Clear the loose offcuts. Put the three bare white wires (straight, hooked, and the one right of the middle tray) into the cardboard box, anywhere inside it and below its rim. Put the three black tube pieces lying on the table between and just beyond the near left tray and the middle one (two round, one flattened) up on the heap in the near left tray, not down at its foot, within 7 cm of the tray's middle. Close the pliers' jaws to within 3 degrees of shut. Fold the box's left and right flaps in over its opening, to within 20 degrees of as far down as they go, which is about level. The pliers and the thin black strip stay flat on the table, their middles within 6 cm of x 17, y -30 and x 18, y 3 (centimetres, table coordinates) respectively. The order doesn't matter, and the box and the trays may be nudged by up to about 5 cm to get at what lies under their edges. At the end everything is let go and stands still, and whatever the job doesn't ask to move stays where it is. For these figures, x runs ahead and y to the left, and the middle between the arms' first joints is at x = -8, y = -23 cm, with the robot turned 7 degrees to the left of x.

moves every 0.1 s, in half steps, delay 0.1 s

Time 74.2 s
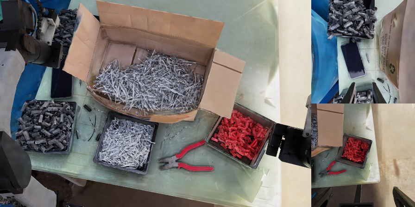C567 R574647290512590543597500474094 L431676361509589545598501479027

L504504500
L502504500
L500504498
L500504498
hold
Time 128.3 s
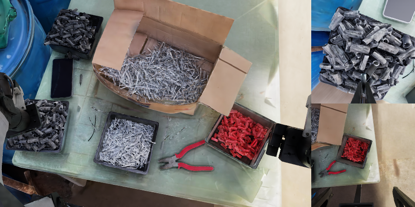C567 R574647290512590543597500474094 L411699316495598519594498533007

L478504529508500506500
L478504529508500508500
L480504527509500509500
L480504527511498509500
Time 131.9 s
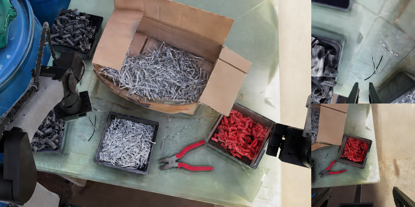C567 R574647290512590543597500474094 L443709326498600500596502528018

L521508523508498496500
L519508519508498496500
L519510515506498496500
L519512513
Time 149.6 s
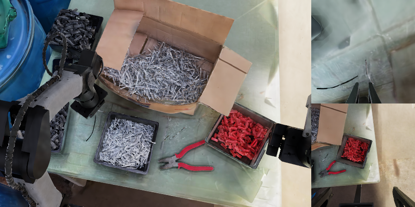C567 R574647290512590543597500474093 L452719335501600503560497580017

L501514518506502498500
L501512516506502500500
L499514514
L499514512
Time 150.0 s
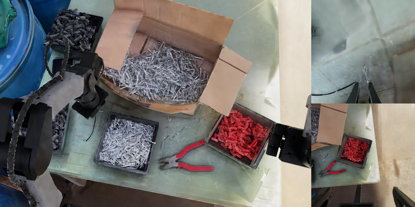C567 R574647290512590543597500474093 L452721336501600503560497580017

L499514510
L499514510
L499510512
L499506510
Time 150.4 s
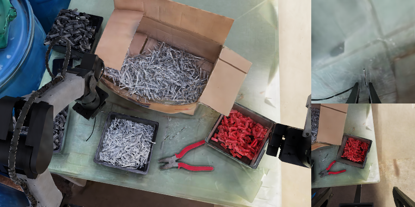C567 R574647290512590543597500474093 L452723336501600504560496580017

L499506510
L499506510
L499506510
L499506510
L499506510
L499506510
L499506510504502500495
L499504510504502500495
L499504510504502500495
L499504510504502500495
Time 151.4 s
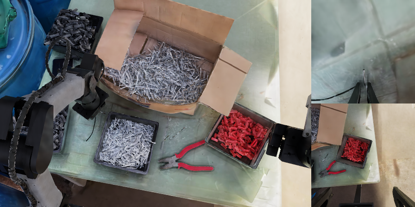C567 R574647290512590543597500474093 L452723336501600504560497580012

L501504512504502500495
L501504512504502498495
L501504510504502498495
L500504508
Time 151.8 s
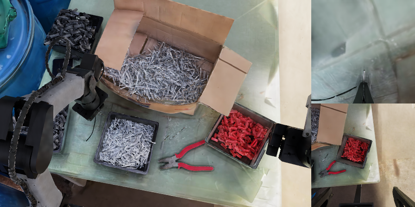C567 R574647290512590543597500474093 L451723335501600503560497580003

L500504508
L500504508
L502476506510508501509
L502450504516516505500
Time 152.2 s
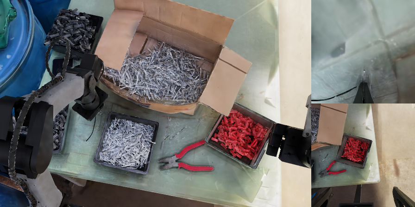C567 R574647290512590543597500474093 L451723335501600503561497579003

L511406509523528509500
L519364517529538510500
L538342530529546512500
L550336539527548514500
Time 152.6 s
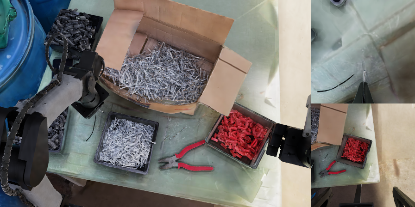C567 R574647290512590543597500474093 L454713337500599513570491571003

L563354548523546517500
L569372546517546519500
L565404544513540519500
L557438541507534522500
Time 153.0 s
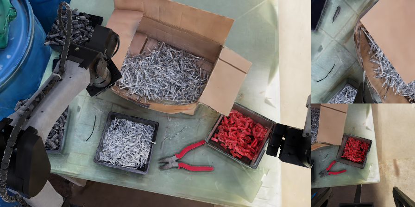C567 R574647290512590543597500474093 L466690348501596528585484550003

L550458535505530520500
L532468524505522516500
L536468532509522513500
L545470541513524513500
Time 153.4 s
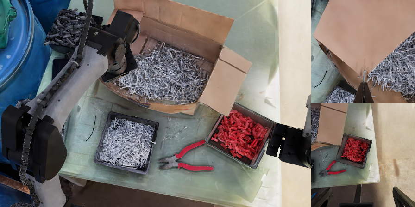C567 R574647290512590543597500474093 L475686354499595530592489537003

L560470556517528513500
L549476543513522511500
L545488541513524511500
L545496547515526511500
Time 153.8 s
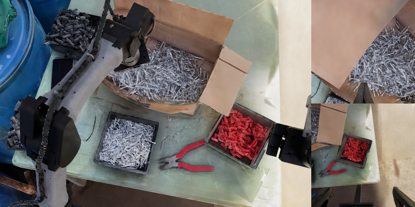C567 R574647290512590543597500474093 L484686362499594534596492525003

L554502557519532511500
L560518560521536509500
L556524557521538509500
L549522553520536507500
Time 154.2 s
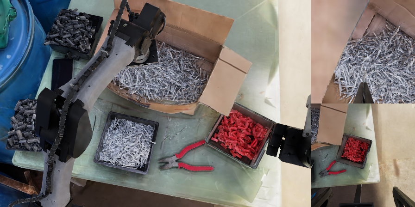C567 R574647290512590543597500474093 L491692368500593537599496511003

L537504542518526503500
L530502530516524503500
L527504518514524501500
L525512513512524501500
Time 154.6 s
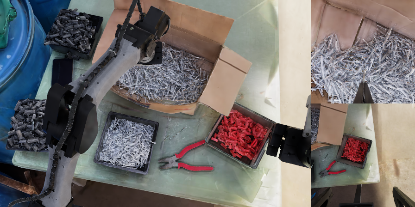C567 R574647290512590543597500474093 L494697373502591541600498498003

L524514507510522501500
L527502508510518499500
L527496508510516497500
L524496505510516497500
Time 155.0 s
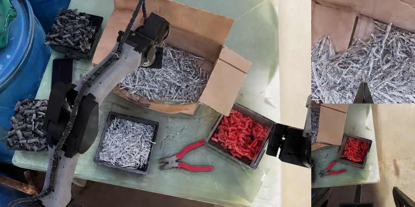C567 R574647290512590543597500474093 L495702373503591542599501490003

L520500501506514498500
L520500497506514498500
L518496493504512498500
L516492493504510498500
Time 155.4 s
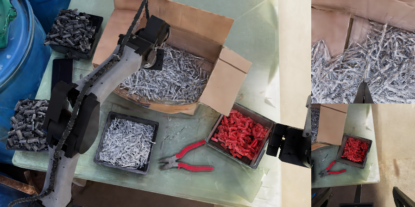C567 R574647290512590543597500474093 L496704373505590543599501485003

L511488491502508498500
L509484491502506498500
L509482491
L509482491
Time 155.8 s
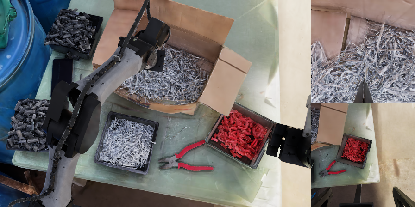C567 R574647290512590543597500474093 L497706374507590544598501483002

L508480492
L506478494
L504478498
L502478502
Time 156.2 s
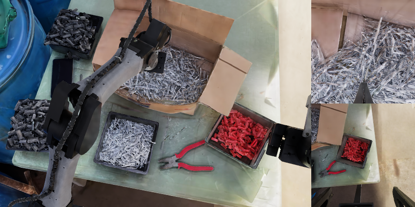C567 R574647290512590543597500474093 L498706372507590543598501481002

L502484504
L502490504
L502496504
L502498504
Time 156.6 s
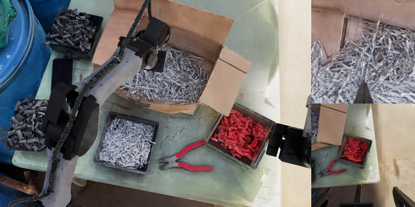C567 R574647290512590543597500474093 L498704372508590544598501481002

L502498504
L500498504
L500498504
L500498504
L500498504
L500498504
L500498504
L502498504
L502498504
L502498504
L500498504
hold
L500500504500500500522
L500500502500500500522
L500500502500500500513
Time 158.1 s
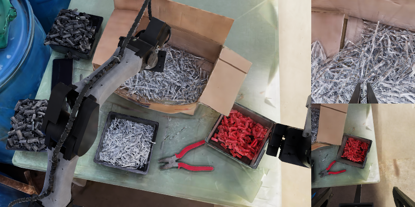C567 R574647290512590543597500474093 L498703372508589544598501481017

hold
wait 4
L491474491
L483446481496500502500
L464408464
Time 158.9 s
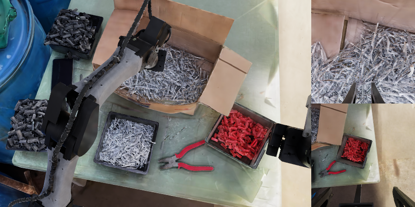C567 R574647290512590543597500474093 L498702372508589544598501481024

L449372449496502504500
L418368439
L392382440
L381430447494504504500
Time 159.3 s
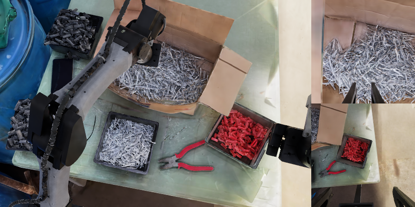C567 R574647290512590543597500474093 L492684367509588546598501480024

L385478453488506507500
L399510458486508507500
L434520466486510505500
L434516470490510503500
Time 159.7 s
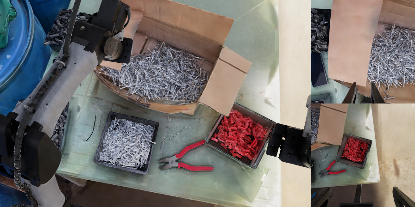C567 R574647290512590543597500474093 L474675363507588546598502481024

L430506476494512500500
L414504475496510498500
L431500482498508498500
L437502484500510498500
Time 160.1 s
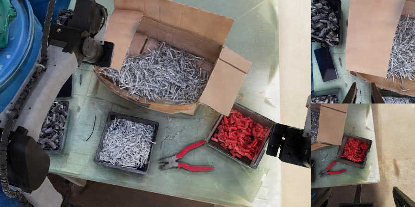C567 R574647290512590543597500474093 L461675360507590543598502480024

L437504486500512498500
L427508482498512498500
L435506486500510498500
L445504485500510498500
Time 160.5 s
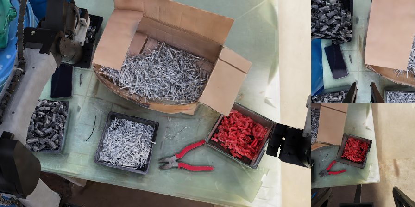C567 R574647290512590543597500474093 L449674359508590544598502479024

L457506485500512496500
L459506484500512496500
L459506484498510496500
L471506486498510496500
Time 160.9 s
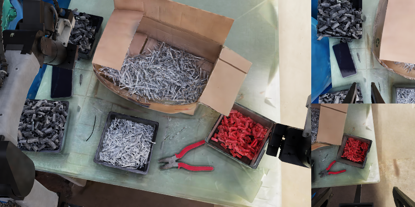C567 R574647290512590543597500474093 L440674359509589544597502477024

L481506485498508496500
L485506485498508496500
L487508485498506496500
L485508483498506496500
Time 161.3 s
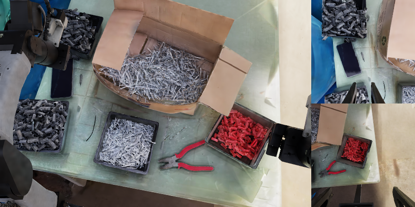C567 R574647290512590543597500474093 L436674359510589545597502474024

L487508483498506496500
L487508483496504496500
L493508484496504496500
L499510484496504496500
